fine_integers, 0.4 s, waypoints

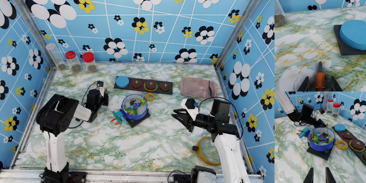R 250 -198 213, 44 83 -33, 88 -47 0, 19. L 483 179 15, 88 -14 -46, -16 -99 0, 33. Camera -93 -31 884, 56 1 -83, 2 -100 1
25025,-19758,21349,-18605,-11157,-13098,1862,48278,17888,1540,26096,-2149,15862,3337

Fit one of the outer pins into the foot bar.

25023,-19751,21361,-18599,-11162,-13101,1796,48162,17851,1387,26064,-2293,15809,0
